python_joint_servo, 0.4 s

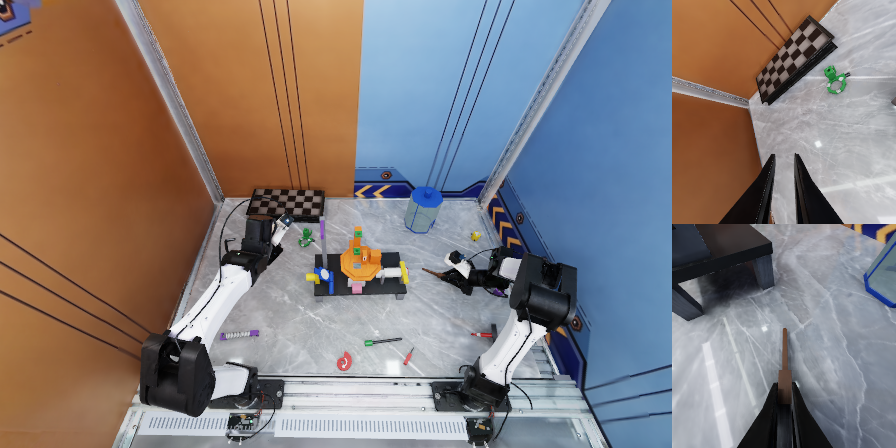R joints -24 114 59 -27 -51 -80, 363 -322 18, 39 68 -62, 87 -50 0, 12. L joints -12 76 58 -23 -17 37, 385 280 203, 77 14 -63, -36 -72 -60, 20. Camera -131 52 897, 64 1 -77, 1 -100 -1
right.servo_j([-0.415, 1.984, 1.023, -0.480, -0.898, -1.400])
right.gripper.move(0.012)
left.servo_j([-0.205, 1.323, 1.010, -0.406, -0.293, 0.639])
left.gripper.move(0.020)

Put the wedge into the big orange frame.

right.servo_j([-0.413, 1.921, 1.059, -0.593, -0.891, -1.397])
right.gripper.move(0.000)
left.gripper.move(0.019)
